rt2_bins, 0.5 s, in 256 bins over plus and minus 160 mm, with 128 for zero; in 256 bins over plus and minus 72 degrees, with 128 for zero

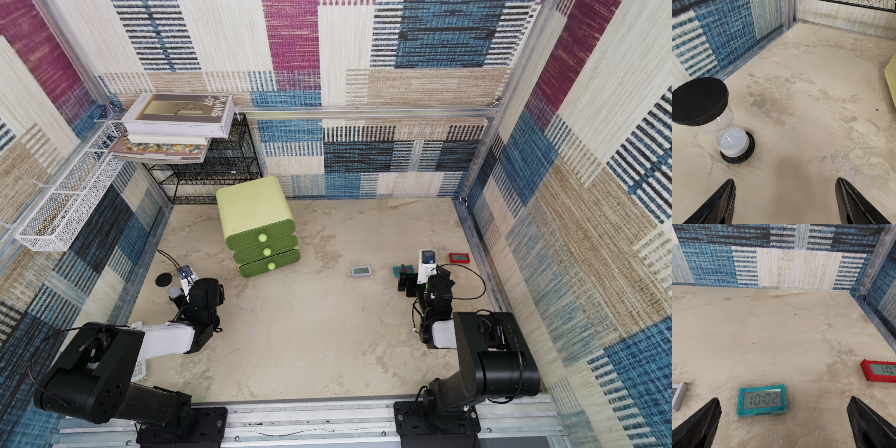R 369 -319 102, 95 -4 -32, -3 -100 5, 94. L 333 338 74, 74 48 -47, 53 -85 -4, 71. Camera -109 -60 904, 63 -2 -78, -3 -100 0

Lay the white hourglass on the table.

0 128 128 128 128 128 128 0 129 138 124 133 122 168 66
